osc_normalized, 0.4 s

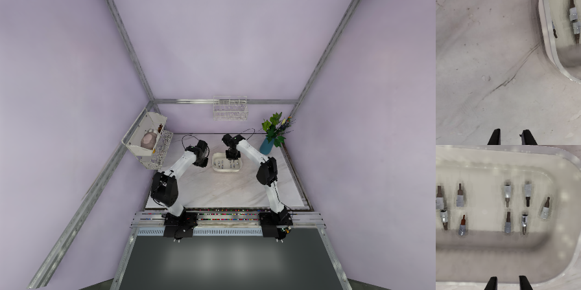R 380 -43 127, 11 -2 -99, 5 -100 2, 18. L 328 181 135, 24 -7 -97, -27 -96 0, 19. Camera -127 70 919, 63 0 -77, 0 -100 0

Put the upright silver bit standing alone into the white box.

[0.006, 0.006, -0.005, 0.000, 0.000, 0.000, 0.62, 0.000, 0.000, 0.000, 0.000, 0.000, 0.000, 0.61]
